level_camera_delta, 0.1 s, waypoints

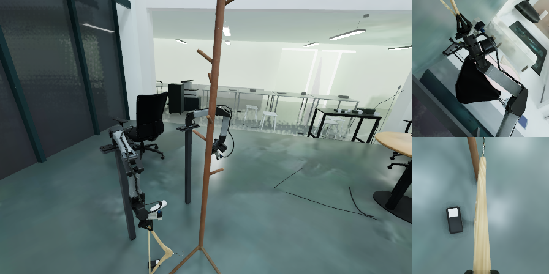R -301 989 811, 42 91 -6, 11 -12 -99, 12. L 54 714 1314, -47 32 -82, 47 -70 -54, 59. Camera 1417, 2 38 92, 100 -5 0

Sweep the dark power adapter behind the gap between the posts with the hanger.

R500500500500500500488 L500500500499500501501
